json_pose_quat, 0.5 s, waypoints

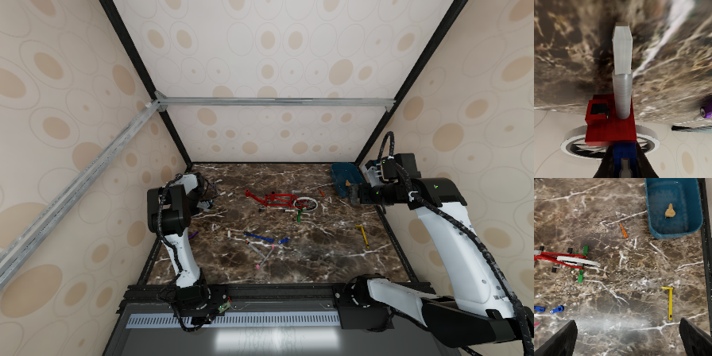R 279 -289 297, 52 4 -85, 0 -100 -5, 93. L 325 459 49, -29 51 -81, -87 -50 -1, 13. Camera -55 63 793, 65 -1 -76, -1 -100 1
{"right": {"position": [0.279, -0.289, 0.297], "rotation": [0.022, -0.963, 0.007, -0.270], "gripper": 0.093}, "left": {"position": [0.325, 0.459, 0.049], "rotation": [0.155, -0.825, 0.476, 0.262], "gripper": 0.013}}

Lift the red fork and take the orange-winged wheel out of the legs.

{"right": {"position": [0.278, -0.289, 0.297], "rotation": [0.022, -0.963, 0.006, -0.269]}, "left": {"position": [0.322, 0.459, 0.083], "rotation": [0.154, -0.822, 0.477, 0.269], "gripper": 0.000}}
